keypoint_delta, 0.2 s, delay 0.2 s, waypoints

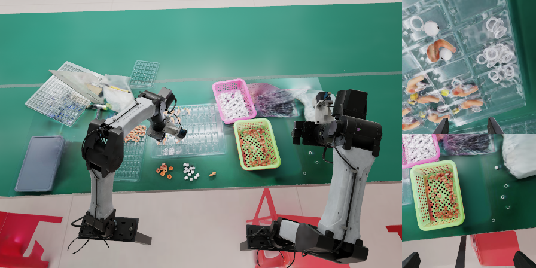R 333 655 341, 2 89 45, 100 1 -7, 95. L -171 918 470, -2 100 -3, -31 -4 -95, 40. Camera 976, 0 89 46, 100 0 0

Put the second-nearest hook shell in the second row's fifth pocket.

R500500500 L431487492502504528512494514
